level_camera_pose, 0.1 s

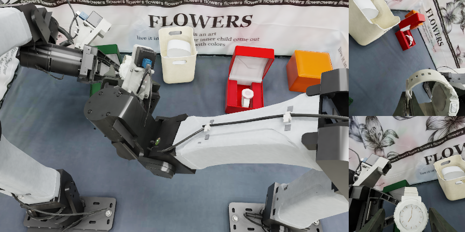R -103 399 337, -19 16 97, 90 42 11, 61. L -124 429 365, 89 44 9, 42 -77 -48, 6. Camera 607, -1 86 51, 100 1 0
R474600334481516597590542511061 L469607341589544509542423452006

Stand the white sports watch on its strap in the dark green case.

R474600334481516597590542511052 L469607341590544509542423452002
